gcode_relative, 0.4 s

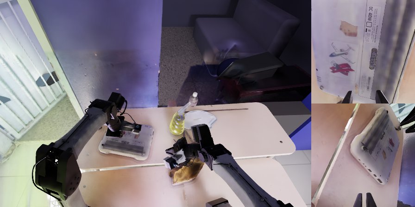R 244 -92 121, 31 73 -61, 67 29 69, 7. L 350 133 114, 17 -11 -98, -97 15 -19, 29. Camera -92 -4 800, 68 -5 -73, -5 -100 2

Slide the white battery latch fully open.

T1 G91 G1 X-0.4 Y0.1 Z-0.8 A-0.2 B0.1 C-0.1 S0.0
T2 G91 G1 X-1.6 Y-5.5 Z-0.5 A1.4 B-0.2 C-1.4 S18.2
